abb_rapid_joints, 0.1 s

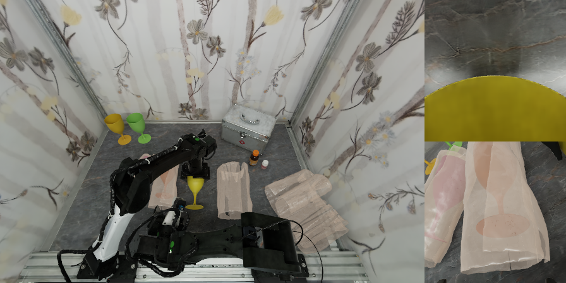R joints 87 108 67 -12 56 88, 161 109 121, 84 27 -46, -4 -83 -56, 64. L joints -43 134 117 -76 3 -43, 317 6 62, -9 2 -100, 0 -100 -2, 78. Camera -55 -62 797, 63 -1 -78, -1 -100 0
T_ROB_R: MoveAbsJ [87.0,107.7,66.7,-11.7,56.1,88.2], vmax, fine, tool0;
T_ROB_R: g_MoveTo 64.0;
T_ROB_L: MoveAbsJ [-42.7,133.7,116.9,-76.2,3.5,-42.7], vmax, fine, tool0;
T_ROB_L: g_MoveTo 78.2;

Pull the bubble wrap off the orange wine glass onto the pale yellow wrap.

T_ROB_R: MoveAbsJ [87.3,116.5,63.3,14.9,60.9,85.4], vmax, fine, tool0;
T_ROB_R: g_MoveTo 63.7;
T_ROB_L: MoveAbsJ [-42.0,124.3,124.0,-81.9,-4.0,-41.2], vmax, fine, tool0;
T_ROB_L: g_MoveTo 64.0;
